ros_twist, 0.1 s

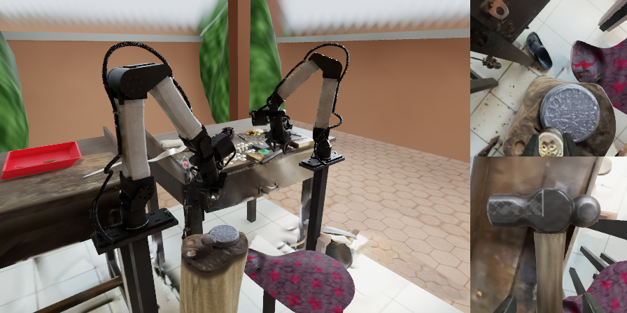R 177 -321 17, 8 -29 -95, -96 -27 0, 51. L 58 114 -19, 25 -32 -91, -78 -63 0, 19. Camera -670 569 452, 75 -56 -36, -60 -80 0

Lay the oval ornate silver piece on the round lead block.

right_twist: {linear: {x: 0.000, y: 0.000, z: 0.000}, angular: {x: 0.00, y: 0.00, z: 0.00}}
right_gripper: {position: 0.051}
left_twist: {linear: {x: -0.051, y: 0.037, z: -0.071}, angular: {x: 0.07, y: 0.03, z: -0.15}}
left_gripper: {position: 0.007}
